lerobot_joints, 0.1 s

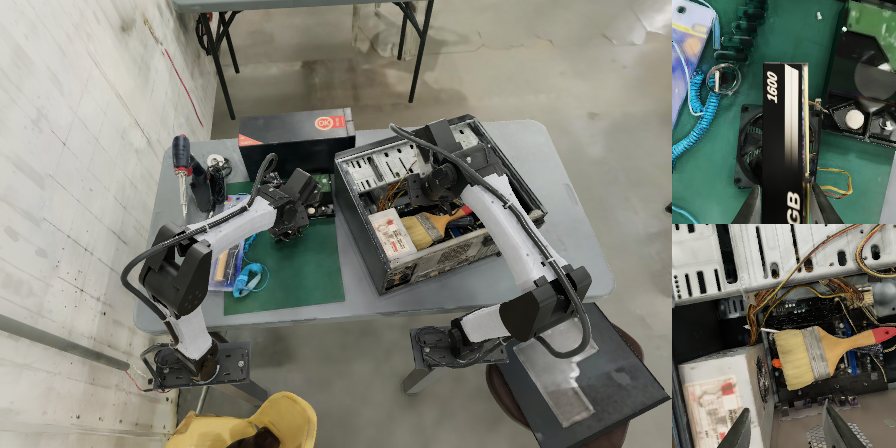R joints 20 80 87 -74 6 13, 293 -222 249, 42 4 -91, 10 -99 0, 44. L joints -39 104 75 -43 -19 -52, 345 102 89, 44 8 -89, 27 -96 5, 31. Camera -187 -2 979, 50 -3 -87, -7 -100 -1
{"right_j1.pos": 20.0, "right_j2.pos": 79.7, "right_j3.pos": 86.8, "right_j4.pos": -73.6, "right_j5.pos": 6.4, "right_j6.pos": 13.0, "right_grip.pos": 48, "left_j1.pos": -39.4, "left_j2.pos": 104.4, "left_j3.pos": 75.2, "left_j4.pos": -43.3, "left_j5.pos": -19.5, "left_j6.pos": -52.1, "left_grip.pos": 33}

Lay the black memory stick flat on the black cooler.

{"right_j1.pos": 20.0, "right_j2.pos": 79.7, "right_j3.pos": 86.8, "right_j4.pos": -73.6, "right_j5.pos": 6.4, "right_j6.pos": 13.0, "right_grip.pos": 49, "left_j1.pos": -40.5, "left_j2.pos": 107.1, "left_j3.pos": 73.1, "left_j4.pos": -42.1, "left_j5.pos": -23.1, "left_j6.pos": -55.3, "left_grip.pos": 22}
